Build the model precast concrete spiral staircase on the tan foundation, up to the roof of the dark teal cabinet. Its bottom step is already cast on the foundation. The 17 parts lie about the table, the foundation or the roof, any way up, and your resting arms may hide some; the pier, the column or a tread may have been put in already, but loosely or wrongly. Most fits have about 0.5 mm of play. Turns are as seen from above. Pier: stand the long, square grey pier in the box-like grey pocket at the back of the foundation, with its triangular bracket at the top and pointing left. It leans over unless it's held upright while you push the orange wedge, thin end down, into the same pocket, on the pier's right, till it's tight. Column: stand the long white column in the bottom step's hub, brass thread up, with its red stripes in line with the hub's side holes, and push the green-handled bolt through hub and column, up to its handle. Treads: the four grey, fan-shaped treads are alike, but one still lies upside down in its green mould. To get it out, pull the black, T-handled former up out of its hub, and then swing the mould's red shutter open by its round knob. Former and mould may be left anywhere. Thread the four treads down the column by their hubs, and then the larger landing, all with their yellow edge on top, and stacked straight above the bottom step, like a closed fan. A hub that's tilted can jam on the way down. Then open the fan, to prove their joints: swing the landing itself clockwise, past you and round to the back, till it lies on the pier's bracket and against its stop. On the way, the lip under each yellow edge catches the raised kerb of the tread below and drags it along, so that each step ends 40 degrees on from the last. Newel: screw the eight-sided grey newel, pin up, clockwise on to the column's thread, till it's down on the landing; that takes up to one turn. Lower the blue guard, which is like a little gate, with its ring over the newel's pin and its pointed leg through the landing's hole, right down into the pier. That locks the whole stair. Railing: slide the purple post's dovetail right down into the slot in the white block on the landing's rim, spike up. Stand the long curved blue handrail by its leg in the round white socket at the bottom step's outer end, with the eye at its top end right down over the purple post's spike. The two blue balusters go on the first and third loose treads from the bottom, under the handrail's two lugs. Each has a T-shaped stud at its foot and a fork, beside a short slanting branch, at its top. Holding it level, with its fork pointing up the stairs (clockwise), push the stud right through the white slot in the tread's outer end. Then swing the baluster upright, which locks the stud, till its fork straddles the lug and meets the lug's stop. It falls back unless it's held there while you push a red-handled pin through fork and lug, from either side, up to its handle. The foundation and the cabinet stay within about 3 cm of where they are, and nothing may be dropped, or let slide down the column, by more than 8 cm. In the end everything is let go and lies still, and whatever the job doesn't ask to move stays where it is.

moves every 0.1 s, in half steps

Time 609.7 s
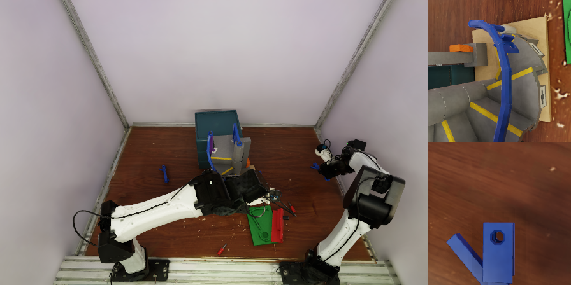C550 R625707379488590543593495537010 L522654330536575556505558419031

R457430468525498483491 L468518498488492500500
R472432482523500484491 L469516500491492501500
R476428487526498482491 L469512500493492500500
R472432482526498482491 L469514500491492501500
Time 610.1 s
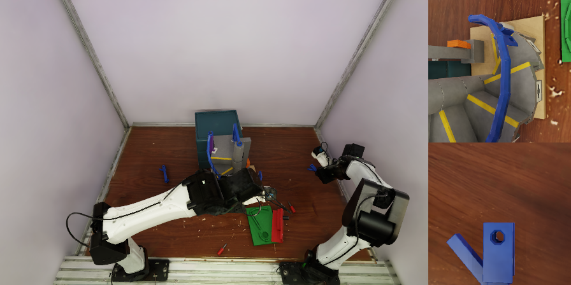C550 R617700372490586549591488539010 L519652329538575555509556417031

R457436465523496481491 L467516499490492499500
R469438477522498482491 L472516501491492501500
R471436480525496483491 L471516499490492499500
R468440475525496483491 L471514499490492499500
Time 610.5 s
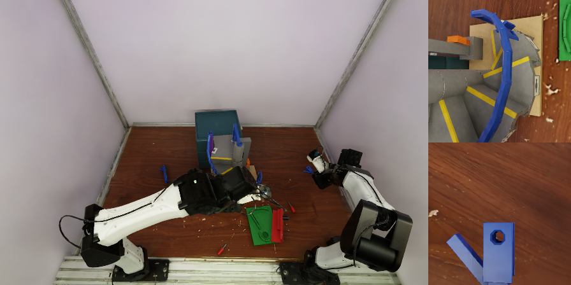C550 R608694366492583556589481541010 L516651328540574554513553416031

R456444463523494484491 L468516498488492500500
R465446474521496485491 L472516501489492502500
R466446476522496486491 L471518499488492500500
R461454467520494487491 L467520497488492500500
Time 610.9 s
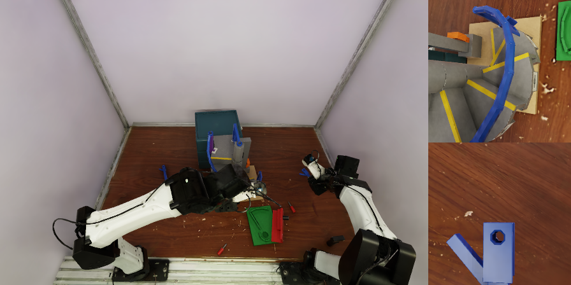C550 R600689360492578562585474545010 L513649328542574552517550415031

R449454459522492486491 L465520496487492498500
R463456471519494488491 L472518496488492500500
R463458471519494488491 L467516497486492497500
R460464466519494488491 L461518494485490495500
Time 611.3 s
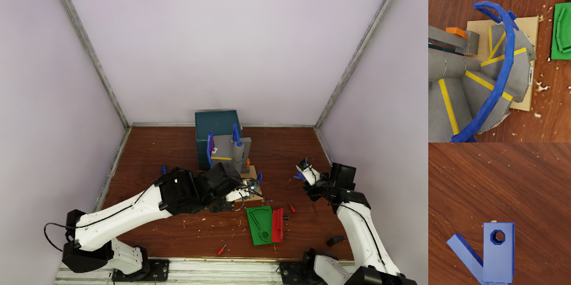C550 R591684354490572568581466548010 L509647327544574551522546414031

R446464454520490490491 L453516492483488492500
R466466467518494491491 L464514494485490495500
R466466472519494493491 L465514493485492495500
R460472469519492493491 L465522493482492494500
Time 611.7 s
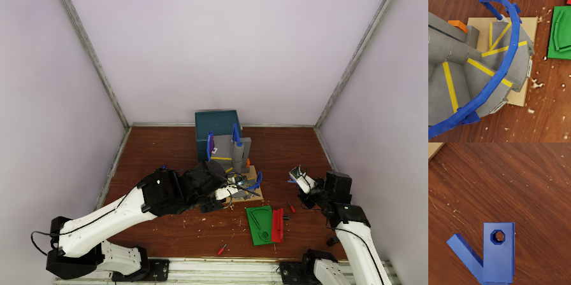C550 R582680348485567573575460552010 L504645326548573549529540413031

R443468460524488493491 L457526491481490493500
R439458462529486494491 L450520488479488489500
R441460466530488496491 L449516486479488485500
R453468473526492496491 L457520487480490486500
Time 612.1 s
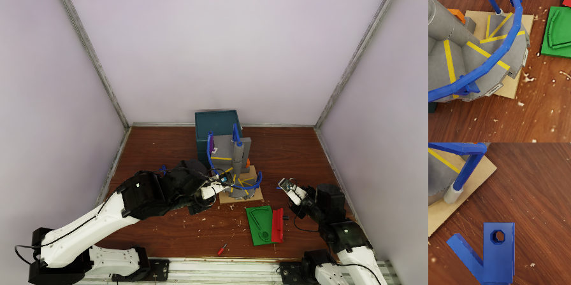C550 R568676340474557578566452558010 L496644324552571547537531413031

R453470477527492498491 L447526483475490482500
R452468480528492499491 L440528478470490478500
R469468488525498503491 L455526483475492482500
R472460496528498507491 L453526477475494478500
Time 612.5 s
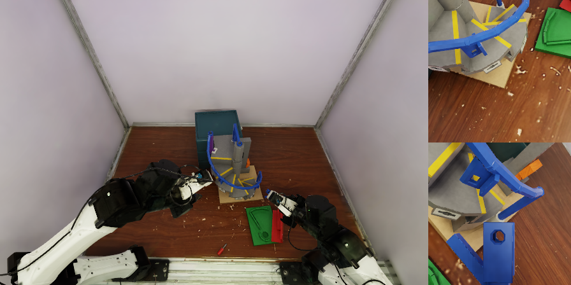C550 R557676334463553576556447564010 L485644322558568545546518413031

R472454501530500507491 L449534475472494477500
R476456503529500508491 L458540481473494483500
R466452502530496510491 L459534478475496482500
R465450505532498513491 L461540475474500481500
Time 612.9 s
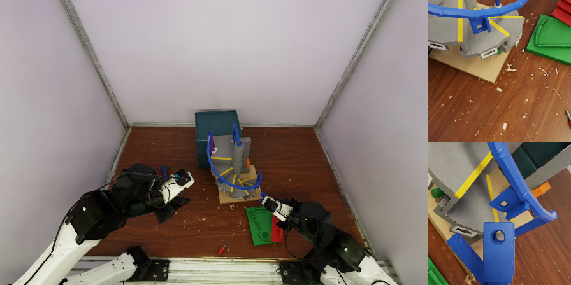C550 R550676331457548576550443565010 L476645319563564544554505416031

R452450499533492515491 L453550477472498482500
R449448496534490517491 L455552473473502483500
R454444502533492520491 L468544468477506481500
R456442506533494520491 L474544469478508483500
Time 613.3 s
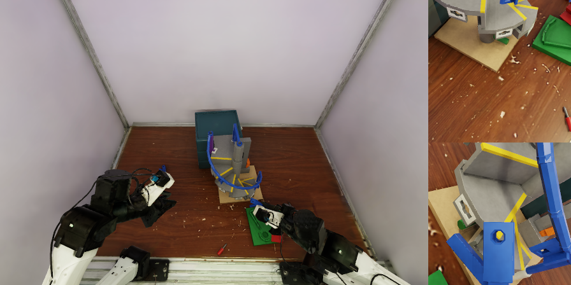C550 R540677327446541573543439566010 L466649318565560547563493422031

R456440506531494521491 L482542474479508485500
R454440505533492520491 L484536477482508485500
R451440504533490520491 L490530483484506486500
R449440505534488521491 L494528490485504488500
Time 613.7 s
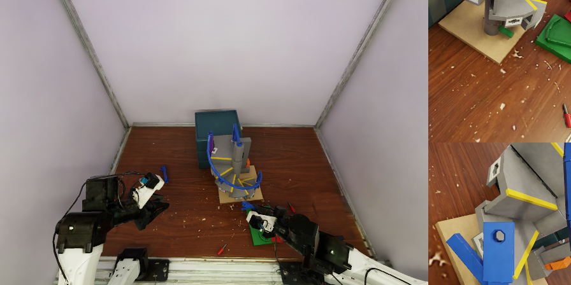C550 R532676325437534570538434565010 L460652318565559548566487426031

R444436504535488523491 L504524491486508492500
R441430503536486525491 L508520490487508494500
R434426500537482526491 L507518493487508494500
R433422501538482528491 L507518496487506494500
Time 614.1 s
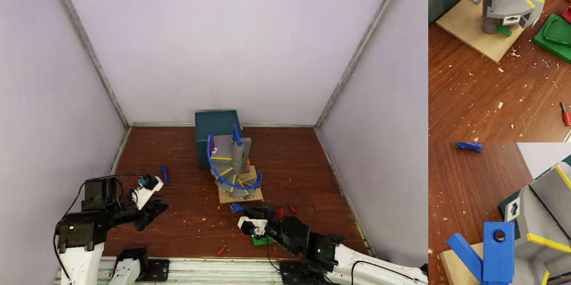C550 R522677325430527566532429562010 L460653317566559547565487425031

R429422499539480530491 L507518496487506494500
R428420497539478530491 L507518496487504494500
R429416499541478529491 L505516497490504495500
R428412502542478530491 L503510498493502497500
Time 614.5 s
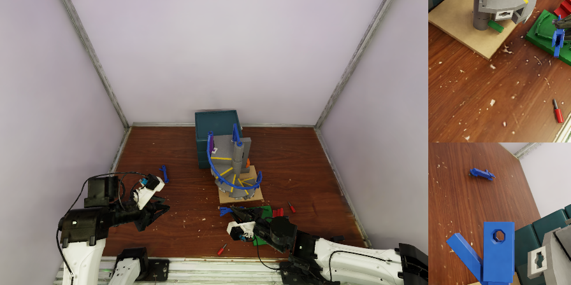C550 R511679324422522559523423559010 L461654317568559543563482424031

R423410505544476529491
R418412508546476526491
R411408515547476523491
R406394523548476525491
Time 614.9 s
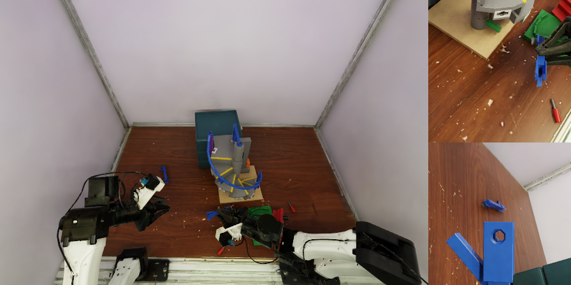C550 R498682324414518548512416553010 L461655317569559542562481424031

R417392525546480526491
R430402524541484522491
R444414523535488516491
R452422525530492514491
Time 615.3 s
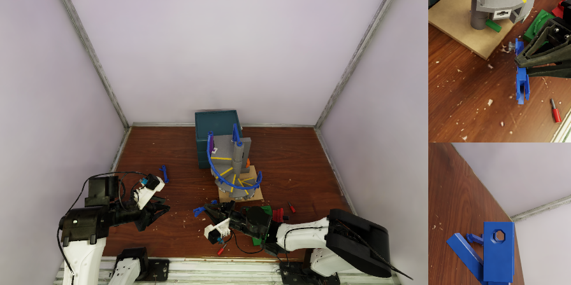C550 R487677326409511540508410543010 L461655317569559542562481424031

R461430524526496512491
R469440522523498511491
R481444519519500512491
R485444521516502511491
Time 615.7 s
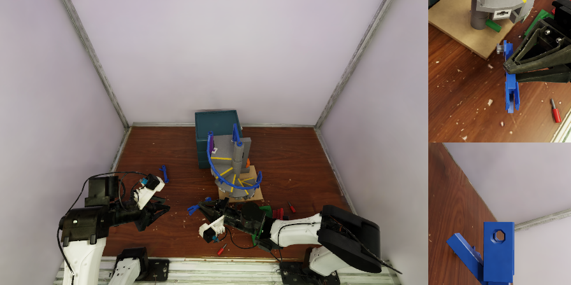C550 R483675327408510537506408539010 L461655317569559542562481424031

R484442524516504514491
R481442526515504512491
R481448526512504512491
R483446527512506512491
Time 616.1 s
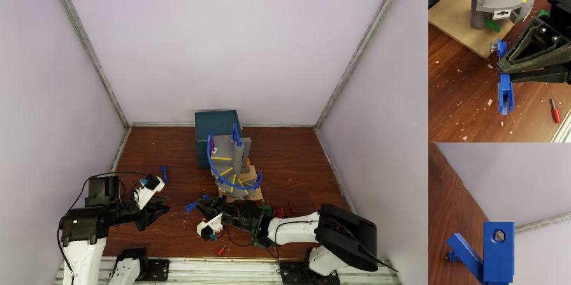C550 R480673328407508536506407537010 L461655317569559542562481424031

R489450523512506512491
R494456520511506510491
R495458519511506510491
R497458518509506511491
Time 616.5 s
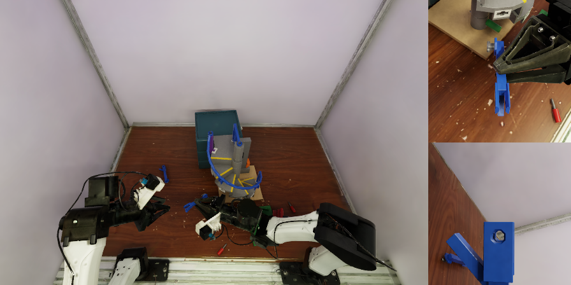C550 R480673329407508536506407536010 L461655317569559542562481424031

R497458518509506511491
R497456518509506511491
R498460515509506511491
R500468512508504509491
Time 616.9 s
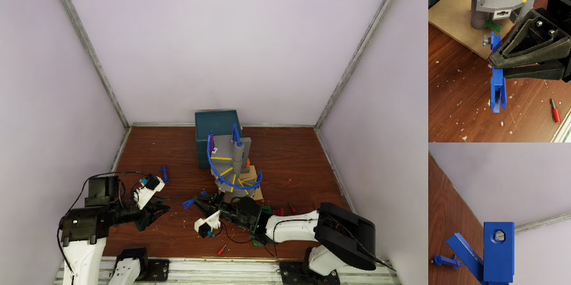C550 R479670330407505537508406534010 L461655317569559542563481424031

R501478506504504507491
R501486506503502505492
R501490502
R501492502
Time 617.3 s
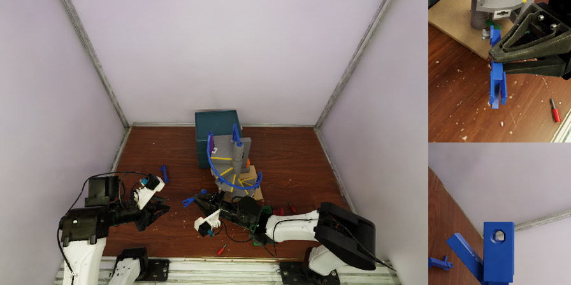C550 R479668331407502538511406532010 L461655317569559542563481424031

hold
hold
hold
L512504528508490502500
L524510554517480504500
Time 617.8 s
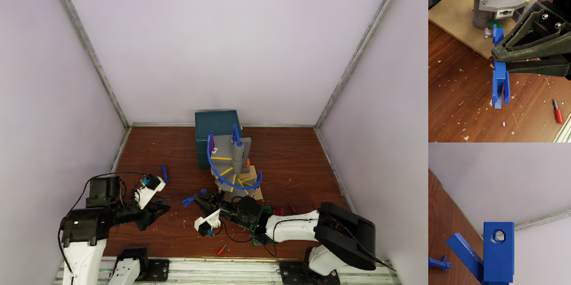C550 R479667331407502538511406532010 L462656317568560542562482424031

L543522555519484505500
L544518557520482502500
L531508554516480499500
L524502546513484499500
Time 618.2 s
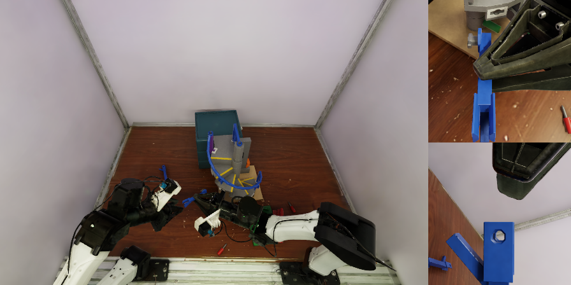C550 R479667331407502538511406532010 L470663320567560544562488422031

L522500536512488497500
L518502526509494499500
L521506522506496499500
L517502525506496499500
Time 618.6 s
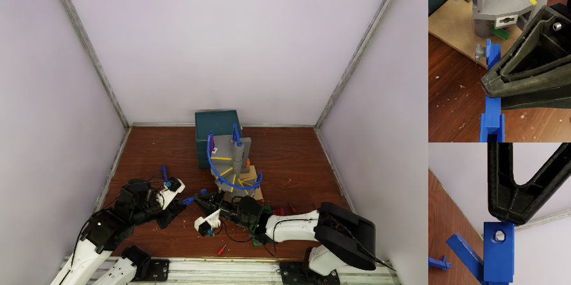C550 R479667331408502538511406532010 L473665322565560547564490424031

L519504523506498499500
L517500520
L515500517
L513502513503500498500
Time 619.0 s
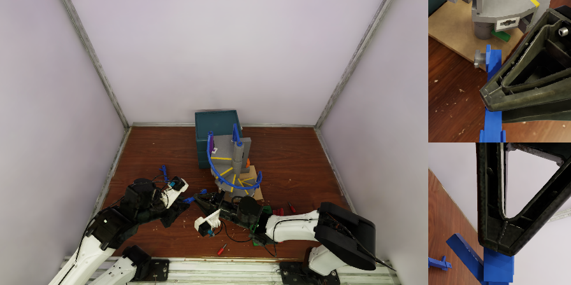C550 R479667331408502538511406532010 L475667324565560547564490424031

L515506512
L515506512502500499500
L513502510
L508496509
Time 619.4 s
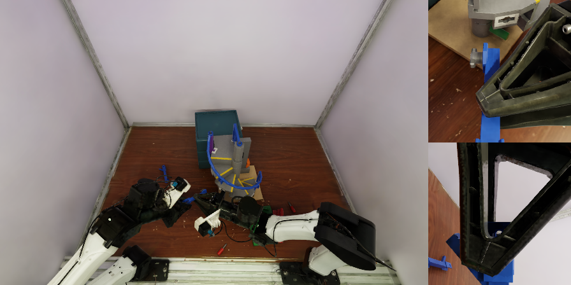C550 R479667331408502538511406532010 L476669324565560546564489424031

L505494509
L505494509
L507494507
L506492506
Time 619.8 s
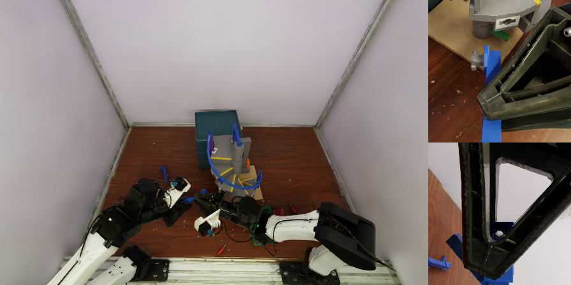C550 R479667331408502538511406532010 L476669325565560546564490424031

L504494507
L503496505
L502498503
hold
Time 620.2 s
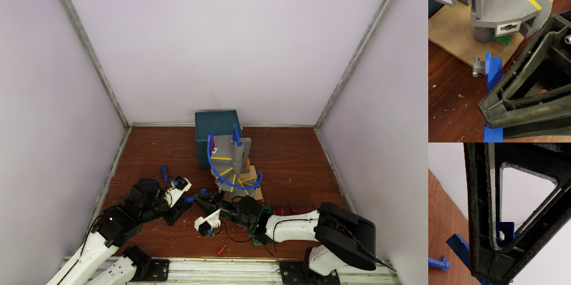C550 R479667331408502538511406532010 L477668325565559547564490424031

hold
hold
hold
L499500498500502500469
L499500498500502500469
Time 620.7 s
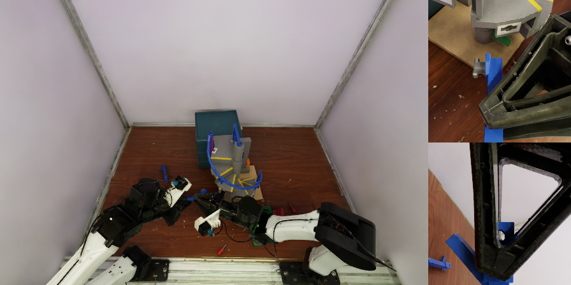C550 R479667331408502538511406532010 L477668325565559548564490424013

L500500500500500500487
L499500498500502500487
L499500498500500500487
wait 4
R500502500500500500516
R500502500500500500516
R500502500500500500513
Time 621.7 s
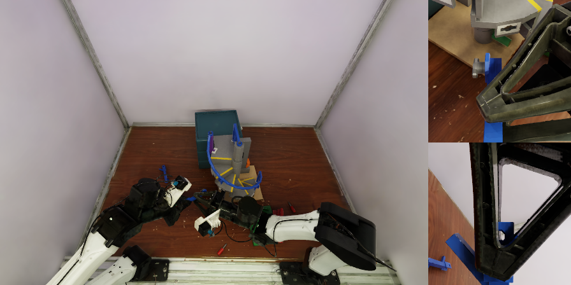C550 R479667331408502538511406532024 L477668325565559547564490424014

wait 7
R520502490
R536504482
R538504481
R540506480
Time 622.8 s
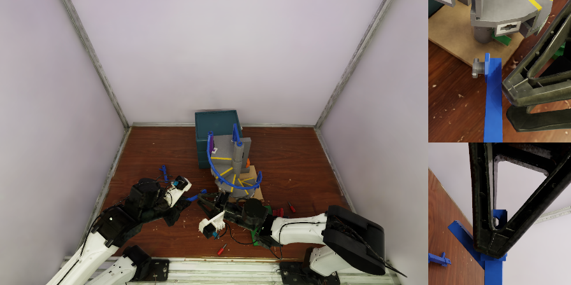C550 R483666329408501538512406531024 L477668325565559547564490424014

R534508484498500497500
R536514482
R533514485
R527524486496498493500
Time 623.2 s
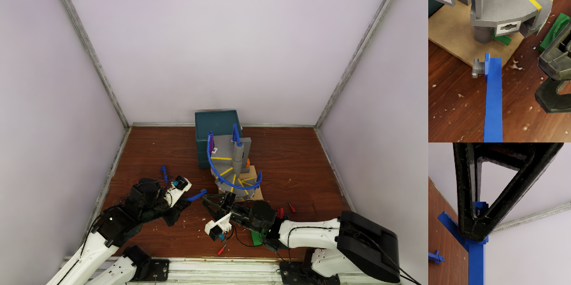C550 R488664327408498539515406530024 L477668325565559547564490424014

R520532490495498491500
R518532491495498491500
R517528490495498491500
R519524486496498493500
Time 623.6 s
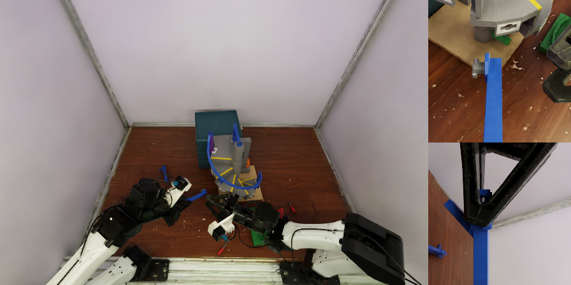C550 R490664327408499540514406530024 L477668325565559547564490424014

R521522485496498493500
R516526488496498493500
R511528491495498491500
R506528494495498491500
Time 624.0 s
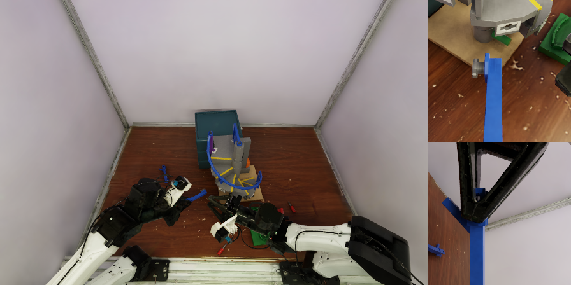C550 R492664326408498540515406530024 L477668325565559547564490424014

R506528494495498491500
R505526492496498493500
R505526492496498493500
R503522493496498493500
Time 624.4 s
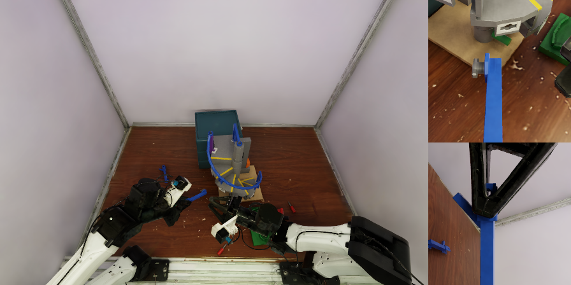C550 R493666326408500540513406531024 L477668325565559547564490424014

R501514494
R500506496
R501502497
hold
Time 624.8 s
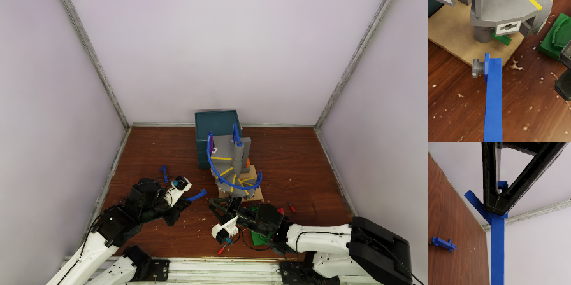C550 R493667325408502539511406532024 L477668325565559547564490424014

hold
hold
hold
R503500501496500498500
R507500500492500495500
